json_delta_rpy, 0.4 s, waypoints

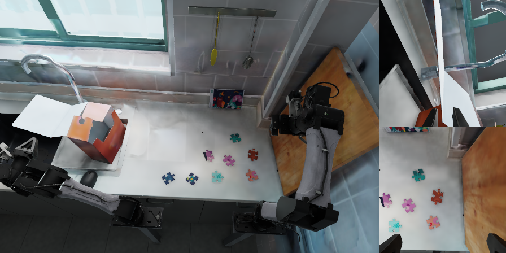R 275 -293 304, 46 2 -89, 0 -100 -2, 92. L 268 734 109, 99 -10 2, -4 -23 97, 18. Camera -171 42 967, 54 1 -84, 5 -100 2

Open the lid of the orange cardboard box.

{"left": {"position": {"x": 40.8, "y": -5.9, "z": -6.0}, "rotation": {"roll": -1.9, "pitch": 1.4, "yaw": -3.9}, "grip": 0.18}}
